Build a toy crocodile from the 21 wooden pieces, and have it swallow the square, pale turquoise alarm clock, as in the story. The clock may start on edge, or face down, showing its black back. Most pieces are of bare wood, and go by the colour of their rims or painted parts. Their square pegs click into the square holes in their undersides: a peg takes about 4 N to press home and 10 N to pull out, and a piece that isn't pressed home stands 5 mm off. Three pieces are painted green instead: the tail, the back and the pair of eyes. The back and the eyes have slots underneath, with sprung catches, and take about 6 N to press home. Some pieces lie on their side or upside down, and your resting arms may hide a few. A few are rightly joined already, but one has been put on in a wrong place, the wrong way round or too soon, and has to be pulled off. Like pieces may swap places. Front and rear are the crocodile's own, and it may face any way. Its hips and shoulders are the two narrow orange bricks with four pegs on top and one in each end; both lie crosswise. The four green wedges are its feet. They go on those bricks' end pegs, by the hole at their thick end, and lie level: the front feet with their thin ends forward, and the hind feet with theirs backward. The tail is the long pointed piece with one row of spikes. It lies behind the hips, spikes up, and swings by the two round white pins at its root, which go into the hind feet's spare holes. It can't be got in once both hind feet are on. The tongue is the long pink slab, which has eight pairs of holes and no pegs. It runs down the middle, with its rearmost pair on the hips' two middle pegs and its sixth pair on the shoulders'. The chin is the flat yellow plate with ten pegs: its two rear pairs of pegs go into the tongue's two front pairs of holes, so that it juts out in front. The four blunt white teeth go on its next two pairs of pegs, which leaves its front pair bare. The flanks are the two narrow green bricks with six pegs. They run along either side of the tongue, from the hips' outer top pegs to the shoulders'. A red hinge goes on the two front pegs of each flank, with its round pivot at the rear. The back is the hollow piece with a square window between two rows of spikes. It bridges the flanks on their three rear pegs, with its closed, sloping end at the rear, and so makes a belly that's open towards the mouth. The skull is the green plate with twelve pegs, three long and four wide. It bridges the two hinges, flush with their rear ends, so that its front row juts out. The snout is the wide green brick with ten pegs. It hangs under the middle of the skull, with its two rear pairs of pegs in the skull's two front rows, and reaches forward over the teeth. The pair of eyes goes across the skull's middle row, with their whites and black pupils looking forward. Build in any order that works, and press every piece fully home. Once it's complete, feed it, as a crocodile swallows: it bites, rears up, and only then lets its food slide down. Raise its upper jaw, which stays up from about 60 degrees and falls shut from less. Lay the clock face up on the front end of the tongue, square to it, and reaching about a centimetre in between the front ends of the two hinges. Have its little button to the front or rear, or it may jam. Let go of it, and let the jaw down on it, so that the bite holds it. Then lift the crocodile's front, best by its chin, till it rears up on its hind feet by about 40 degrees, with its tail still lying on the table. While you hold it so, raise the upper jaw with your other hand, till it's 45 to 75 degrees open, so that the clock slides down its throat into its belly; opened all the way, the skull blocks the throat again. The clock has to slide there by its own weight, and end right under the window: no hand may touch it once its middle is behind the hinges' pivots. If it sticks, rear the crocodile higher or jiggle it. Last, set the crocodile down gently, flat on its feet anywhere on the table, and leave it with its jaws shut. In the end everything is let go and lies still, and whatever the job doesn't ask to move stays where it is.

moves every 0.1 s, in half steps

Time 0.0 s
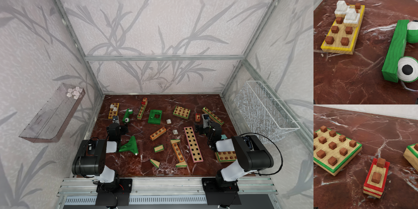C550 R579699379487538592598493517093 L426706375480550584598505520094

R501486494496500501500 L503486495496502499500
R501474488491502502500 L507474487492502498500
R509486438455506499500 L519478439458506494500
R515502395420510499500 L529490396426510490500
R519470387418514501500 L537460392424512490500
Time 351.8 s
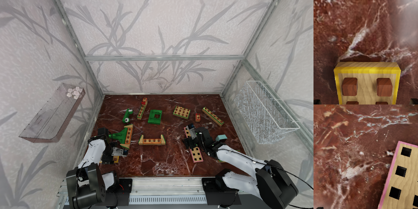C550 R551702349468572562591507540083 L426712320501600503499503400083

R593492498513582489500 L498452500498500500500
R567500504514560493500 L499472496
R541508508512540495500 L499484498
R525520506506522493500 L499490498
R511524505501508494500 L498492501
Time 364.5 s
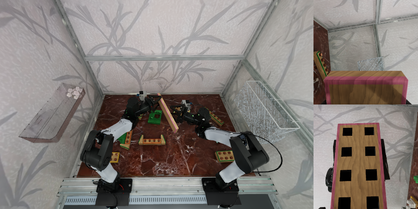C550 R520654371408492539496599510080 L504649387585500553508401488063

R526478479507498504500 L478526497481488504490
R512476482510496502500 L464550489467480508490
R504476483510494502500 L430586456445464515490
R502476484510494502500 L402606429431454522490
R504476484510496502500 L383610404424448527490
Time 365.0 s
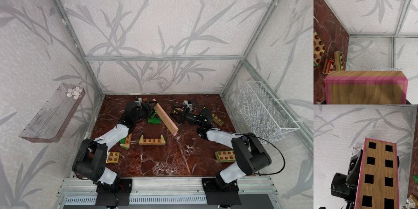C550 R522654370408492539496599510080 L495659380574520564516402512063

R503476486510496502500 L376612394423446531490
R503478488508496502500 L371618388420444532490
R502486492506498501500 L368628382420444534490
R501494496 L367626379420446534490
L368622375422448535490
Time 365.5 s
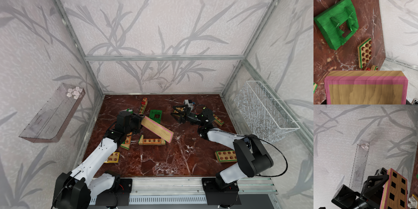C550 R522651368408490538494599513080 L475671361547556569522418552063

L370614376422450535490
L374608373423454537490
L378600374425456537490
L382588377429460536490
L383574381434462535490
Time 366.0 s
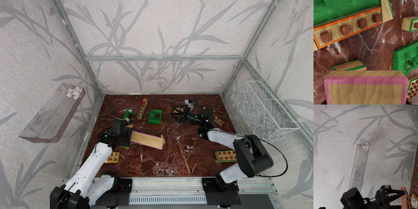C550 R522651368408490538494599513080 L454688342516586548518450585063

L384568385436466536490
L387566390436468536490
L389570391434472535490
L399574399437478532490
L408578404442482529490
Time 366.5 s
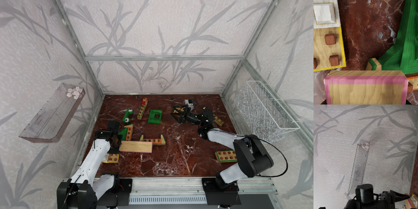C550 R522651368408490538494599513080 L435697331493597523505478597063

L438574417452488519490
L460564435464492512490
L480544448476496505490
L489532454479496501490
L494520457481498502490
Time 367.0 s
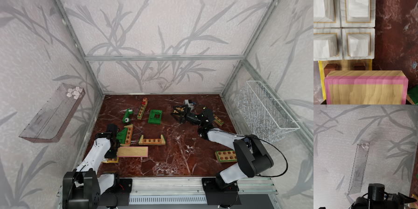C550 R522651368408490538494599513080 L428708325485599508500492600063

L496516458481500502490
L496514458481500502490
L496514456481500502490
L496512456481500502490
L496512456481500502490
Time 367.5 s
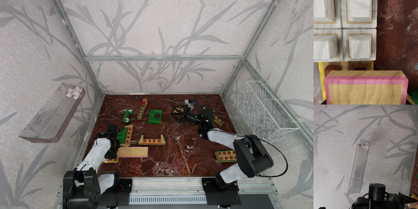C550 R522651368408490538494599513080 L427709324485599506500493600063

L497510460483500502490
L497506468485500501490
L497502479490498500490
L499500487
L499500494
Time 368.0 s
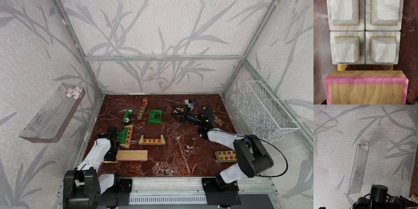C550 R522651368408490538494599513080 L427710319484599499500501600063

hold
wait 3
L501502504
L500506508502502499490
L500512508
L500516508
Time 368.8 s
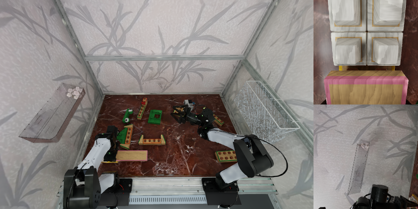C550 R522651368408490538495599513080 L427710319484599498500501600063

L501514504
L501512504
L499506506
L499504506
L494502507502502500490
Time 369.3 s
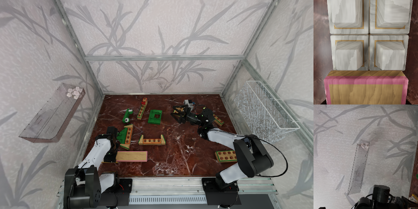C550 R522651368408490538495599513080 L426712319484599498500502600063

L492502506
L490502508
L490502508504500501490
L492504506
L494508507
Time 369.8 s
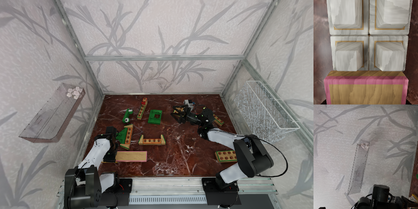C550 R522651368408490538495599513080 L426712319485599498500502600063

L495510505
L495512503501500502490
L495512503
L496512501
L498514500500500500490
L499518496498500500490
L507530489497500497490
L516544485493500494490
L522552470488500491490
L527556457483498486490
L534564438474498481490
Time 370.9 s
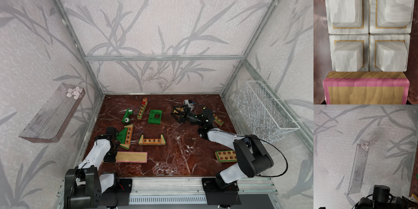C550 R522651368408490538495599513080 L426713318485599499500501600063

L540572421468496478490
L540572421468498478490
L539572423468498478490
L538572427470498478490
L538572427470498478490
L526556451479498485490
L516542475490498491490
L508526494499498498490
L498512510503500503490
L498512508
L501516504
L501516504
L501516504
L501516504
L501516504
L501516504
L501516504
L501516504
L501516504
L501516504
L501516504
L501516504
L501510504
L500506502
L500494500
L499484498
L499474494498500500490
L498462489
L499458496
L498462500
L500474502
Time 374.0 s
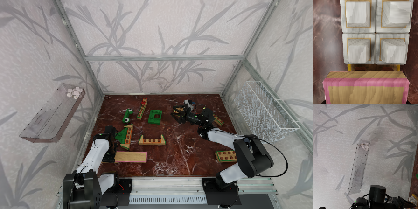C550 R522651368408490538495599513080 L426708317486599497499503600063

L499482504
L499486506
L498488508
L500490508
L500490508
L500490510
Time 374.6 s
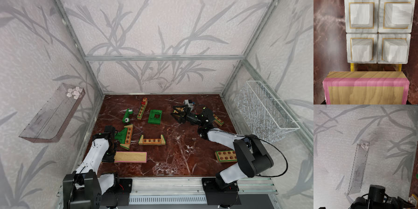C550 R522651368408490538495599513080 L426707317486599496499504600063

L500490508
L501494506
L501496504
L501502504502502499490
L502506507
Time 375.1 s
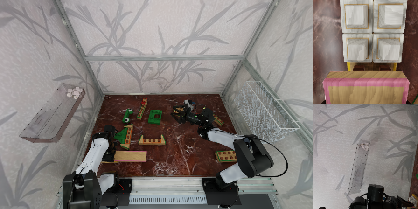C550 R522651368408490538495599513080 L426706318486599498500502600063

L506512510505502495490
L507518514506500493490
L507524514504500493490
L508530510502498490490
L507530504498498491490
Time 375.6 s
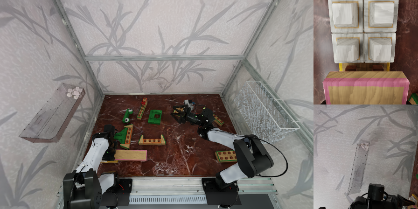C550 R522651368408490538495599513080 L426707320487599500500500600063

L508526500498498493490
L508520500
L507518498
L507516496
L507516496
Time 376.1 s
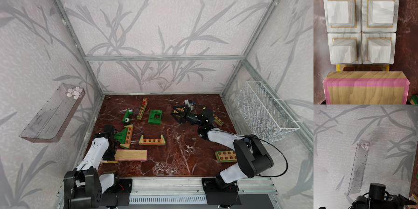C550 R522651368408490538495599513080 L426708320488599500500500600063

L507516496
L507516496
L505514497
L504508499
L502504500
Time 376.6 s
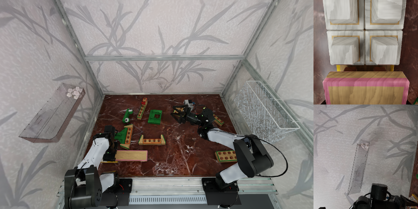C550 R522651368408490538495599513080 L427710320490599499500501600063

hold
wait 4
L500502500500500498490
hold
L499504498
hold
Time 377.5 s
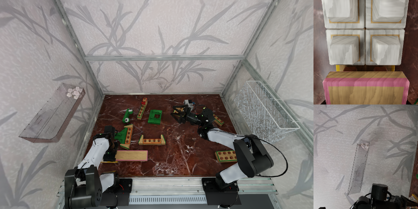C550 R522651368408490538495599513080 L427711319491600499499501600063

hold
hold
hold
hold
hold
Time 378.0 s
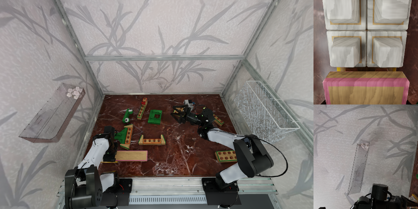C550 R522651368408490538495599513080 L427711319491600499500501600063

hold
hold
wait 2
L500502502
L499506504
L500508502
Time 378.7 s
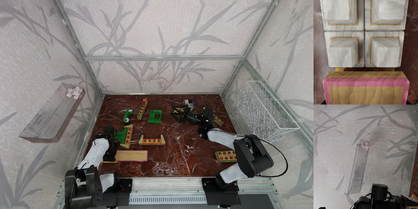C550 R522651368408490538495599513080 L427711320491600500500500600063

L500510500
L499508498
L496506499
L492504500
L490502500500500502490
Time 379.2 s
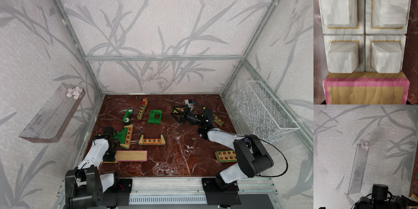C550 R522651368408490538495599513080 L426712320491600500499500600063

L492502500
L490502500
L490506500
L492508500
L492510498
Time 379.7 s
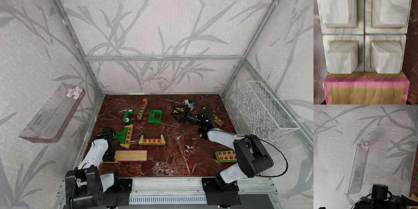C550 R522651368408490538495599513080 L426712320492600501499499600063

L493510494495500505490
L493510494495500505490
L493508494495500505490
L495508495
L496510491493500502490
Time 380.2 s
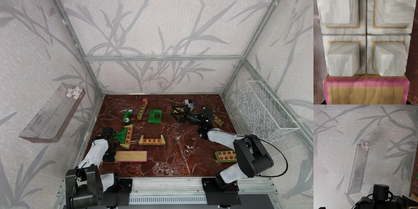C550 R522651368408490538495599513080 L426713319492600500500500600063

L506522485492500500490
L513532481490500498490
L518538467485500494490
L522544450478498490490
L529552433470498487490
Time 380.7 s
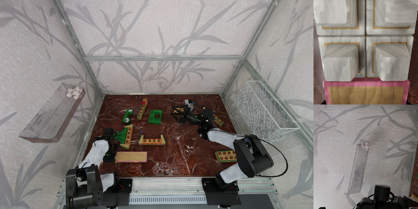C550 R522651368408490538495599513080 L426715319492600500500500600063

L534558418463498483490
L533552422465498483490
L500500500500500500490
L500500500500500500490
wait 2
R516494500 L502502499498500500522
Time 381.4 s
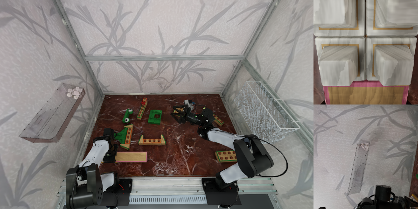C550 R522651368408490538495599513080 L426716319492600500500500600063

R533486500 L502502499498500500522
R563474493496494499500 L502502499498500500520
R583468481492486498500
R579472486494490501500
R565476495496496501500
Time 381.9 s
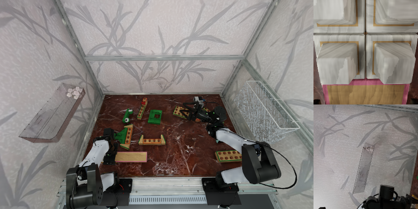C550 R537644369409488539494599516080 L427716319493600500500500600084

R532492497494496501500
R511498497496496501500
R499498494496496501500 L499488498
R499498496 L499476498
L503446488496502501500
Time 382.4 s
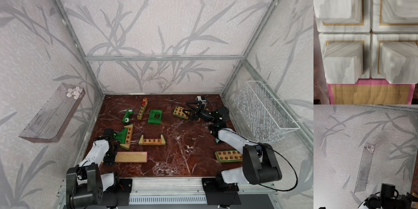C550 R539643369408489538494599515080 L427716318493600498500502600084

L506416483492502500500
L521406507496520499500
L536412523497536497500
L561440552499562496493
L581460575499582496493
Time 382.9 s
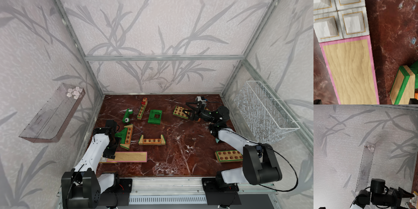C550 R539643369408489538493599513080 L433700325493600501521500598080

L594478587499596494491
L597482591499600494494
L599482594504602493492
L600482596504604493494
L601482594504604493492
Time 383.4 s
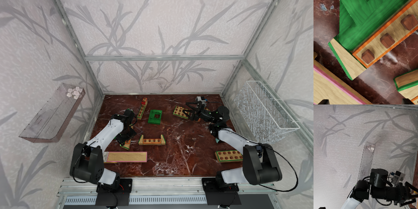C550 R539643369408489538493599513080 L452698341497600500575502567067

L601482594502604492494
L603482593502606492492
L602484590502606492495
L596486573504606493494
L589488559504606491500
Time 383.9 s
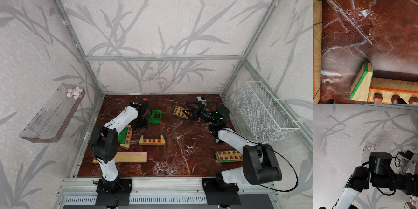C550 R539643369408489538493599513080 L471697360501600502600499510056

L576490527506606491500
L566492506508606492500
L558496483508606492500
L557496477509606490500
L553498470511606490500
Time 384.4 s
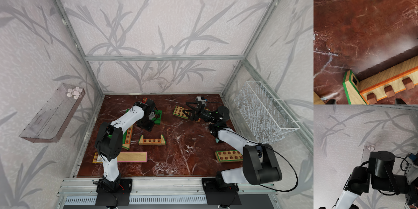C550 R539643369408489538493599513080 L481698358504600500586496450055

L551496467511606488500
L553490468513606487500
L555484470516606483500
L557482470519604482500
L557484470519602482500
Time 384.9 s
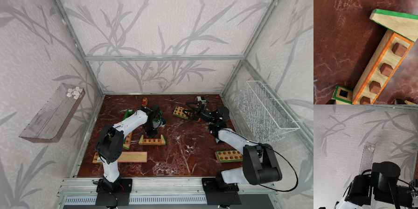C550 R539643369408489538493599513080 L488700351507600498541495409055

L557492477519592480500
L558500483519580480500
L546518489514556483500
L539528493512536484500
L526526494507518489500
